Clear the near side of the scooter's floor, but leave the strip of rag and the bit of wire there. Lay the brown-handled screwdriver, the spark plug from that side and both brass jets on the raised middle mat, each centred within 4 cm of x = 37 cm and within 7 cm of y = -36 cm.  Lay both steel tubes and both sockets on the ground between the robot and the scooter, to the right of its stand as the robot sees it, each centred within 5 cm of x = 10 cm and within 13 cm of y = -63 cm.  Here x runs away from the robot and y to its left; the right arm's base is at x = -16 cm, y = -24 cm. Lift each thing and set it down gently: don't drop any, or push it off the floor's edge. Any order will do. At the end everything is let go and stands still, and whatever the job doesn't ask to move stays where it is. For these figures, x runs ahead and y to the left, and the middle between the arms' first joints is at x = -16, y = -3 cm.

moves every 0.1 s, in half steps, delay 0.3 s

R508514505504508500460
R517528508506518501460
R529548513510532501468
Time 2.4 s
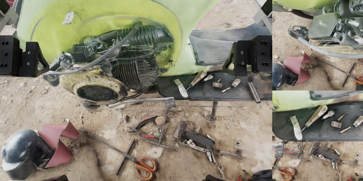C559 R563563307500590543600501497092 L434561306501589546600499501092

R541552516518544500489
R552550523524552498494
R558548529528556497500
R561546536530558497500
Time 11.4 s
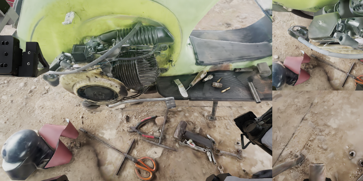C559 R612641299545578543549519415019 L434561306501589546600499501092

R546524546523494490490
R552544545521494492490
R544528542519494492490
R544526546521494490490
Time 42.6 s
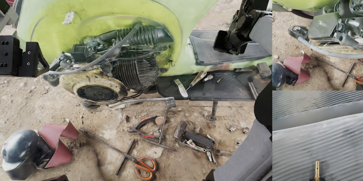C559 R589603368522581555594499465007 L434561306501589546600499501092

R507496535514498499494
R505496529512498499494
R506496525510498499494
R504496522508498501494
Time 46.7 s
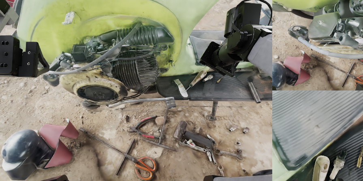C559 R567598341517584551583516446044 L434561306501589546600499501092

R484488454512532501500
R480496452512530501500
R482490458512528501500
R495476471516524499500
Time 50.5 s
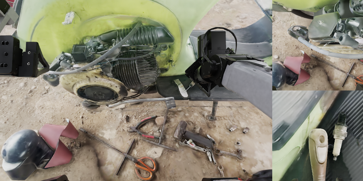C559 R559610335526582551566524428044 L434561306501589546600499501092

R497532506494492501500
R496528504494492503500
R494528501494494503500
R494528499494494503500
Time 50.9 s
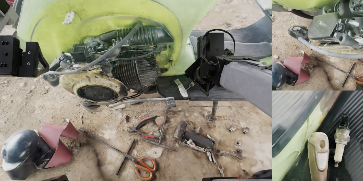C559 R560612336526582551566523428044 L434561306501589546600499501092

R494528499494494503500
R494526499494494503500
R496516500496494504500
R496506500
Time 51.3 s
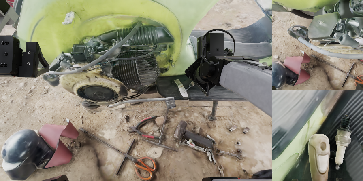C559 R560613337526582551566523429044 L434561306501589546600499501092

hold
hold
R498502498500500500464
R498502498500502500464
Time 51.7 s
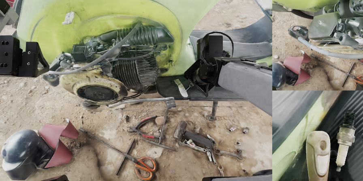C559 R560615337523584549568523430044 L434561306501589546600499501092

R500500498500502500482
R500498500500502500487
R500498500500502500487
R500498500500502500487
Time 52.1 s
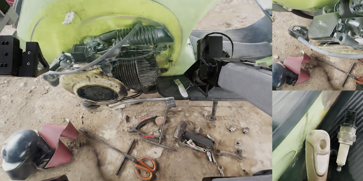C559 R560616337523584549568523430021 L434561306501589546600499501092

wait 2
R500474500
R500450502
R504418496500498500490
R511388493504496502490
R521366508509484509490
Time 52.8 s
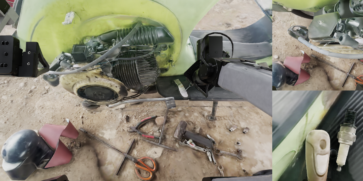C559 R560616336523584549568522430021 L434561306501589546600499501092

R534354521513472515490
R534380547513462517490
R521412562510454519490
R501452558505454516490
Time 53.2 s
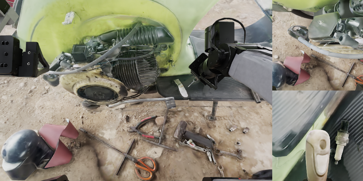C559 R562604337520585549568524431021 L434561306501589546600499501092

R494484568500452518490
R494490572502454518490
R499480578508458519490
R499486580511460517490
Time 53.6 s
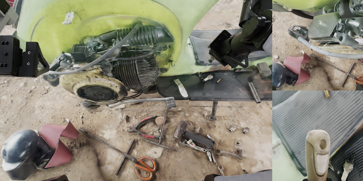C559 R569591347506583556575533442021 L434561306501589546600499501092

R493492574511462515490
R490500565511466515490
R491502555509470513490
R493494537509478511490
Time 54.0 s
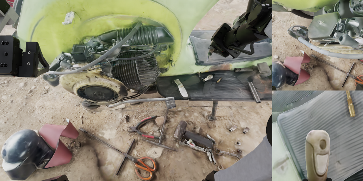C559 R571593358490583555580540455021 L434561306501589546600499501092

R492492527509484507490
R490496519510488505490
R490498519510490503490
R492504519508490503490
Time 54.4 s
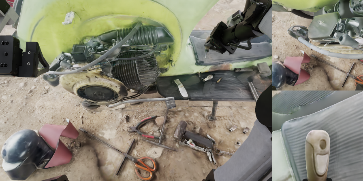C559 R571597366480582554582544463021 L434561306501589546600499501092

R492510521508492503490
R492514521508492503490
R490514521508492503490
R490514519508492503490
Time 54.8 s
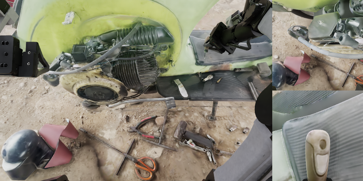C559 R570598366479581554582545464021 L434561306501589546600499501092

R490510517508492503490
R491506515508492503490
R491502515508492503490
R491500513508492503490
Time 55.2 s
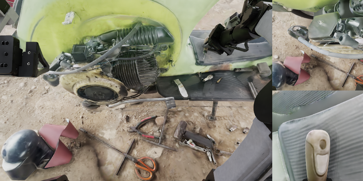C559 R570600367479581555582545464021 L434561306501589546600499501092

R491500513506492503490
R491502511506492503490
R491500509506494503490
R493500507504496502490
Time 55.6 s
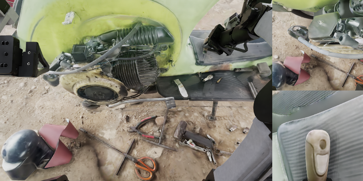C559 R571600368479581555582545465021 L434561306501589546600499501092

R496500504
hold
hold
hold
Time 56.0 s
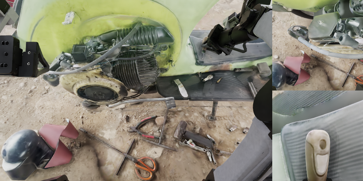C559 R570600369477579556582547468021 L434561306501589546600499501092

hold
R502500500500500500514
R502498500500500500510
R500498500500500500507
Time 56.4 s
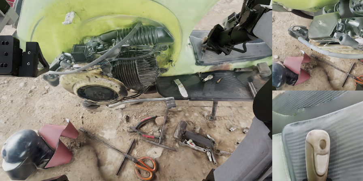C559 R569600369476579557582548468021 L434561306501589546600499501092

hold
R501476494
R501454490
R503426468498504498500
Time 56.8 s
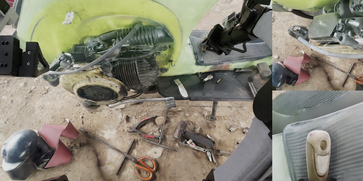C559 R569600369476579557582548469030 L434561306501589546600499501092

R505404444501510494500
R502420414497522490513
R504426394497534484513
R506446408497534484508
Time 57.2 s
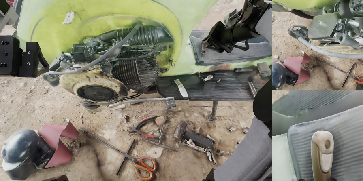C559 R569597369476579556582548468030 L434561306501589546600499501092

R509472421498540482500
R506496428496546478500
R503512420494554475500
R507500426497558472500
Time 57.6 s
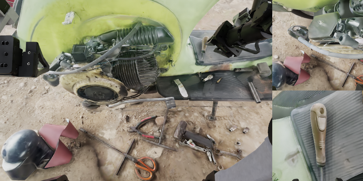C559 R568589356484581557581544460043 L434561306501589546600499501092

R514490435503560468500
R520492438503562466500
R522502438503564466500
R526506438501564466500
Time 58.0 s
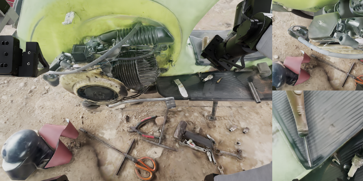C559 R564596344500586551576533444043 L434561306501589546600499501092

R533510451501564466500
R539510463503560468500
R543506470503550470500
R546514478500538476500
